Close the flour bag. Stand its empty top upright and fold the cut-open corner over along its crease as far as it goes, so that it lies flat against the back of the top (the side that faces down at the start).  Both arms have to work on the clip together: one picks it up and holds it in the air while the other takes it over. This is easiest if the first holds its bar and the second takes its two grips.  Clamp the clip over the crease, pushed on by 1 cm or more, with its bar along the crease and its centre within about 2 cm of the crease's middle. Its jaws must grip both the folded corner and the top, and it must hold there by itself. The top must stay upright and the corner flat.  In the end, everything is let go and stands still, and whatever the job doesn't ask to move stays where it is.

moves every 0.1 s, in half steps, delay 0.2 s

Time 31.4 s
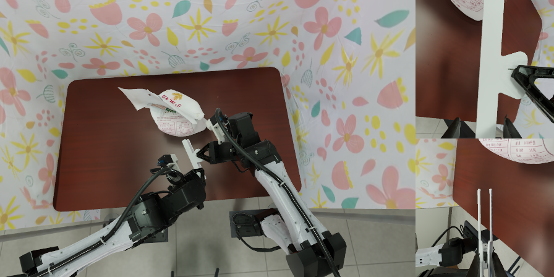C573 R492676291421561506560576524010 L491677276533573560571439534039

R476454539536484477491 L387474470503506496500
R468438554551478469491 L394490467500510498500
R467434562560474460491 L406508466498512502500
R466434570567474455491 L438522469495518505500
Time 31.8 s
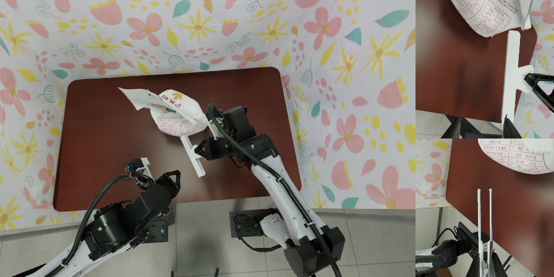C573 R489671296427568509567566534010 L468668272533568565566434535039

R467438574569472453491 L466528471493522505500
R471444575570474451491 L495530475493524505500
R471446577570474449491 L509528479493522503500
R473450575570474449491 L512526484494518501500
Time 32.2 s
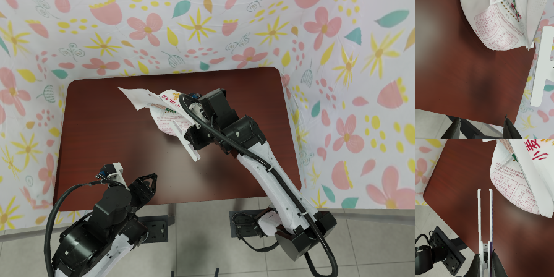C573 R483661304439577520571541558010 L457667270531568566566435536039

R473452575568474449491 L508526487494512501500
R480468568559478454491 L506526489494510501500
R481478564552480459491 L506526489494508501500
R489494551539486469491 L505518493496506501500
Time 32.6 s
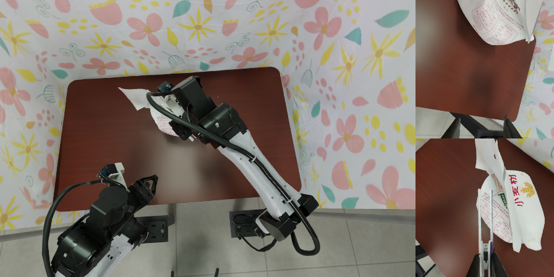C573 R476654315453580538566504575010 L458668269535569564569435533039

R488500543529490478491 L503510494
R492502529518494486491 L503506496
R491504519511496492491 L500502498
R490500511509496495491
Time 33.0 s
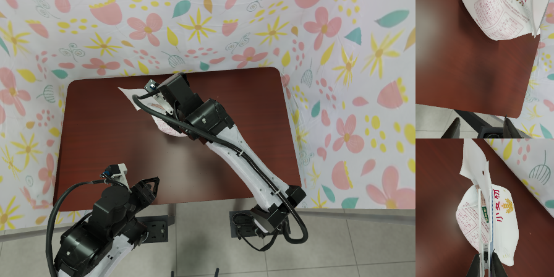C573 R474654322462579548560482578010 L459670268536570561570436532039

R491498507507496497491
R493498503505496497491
R493500503505498497491
R492498503
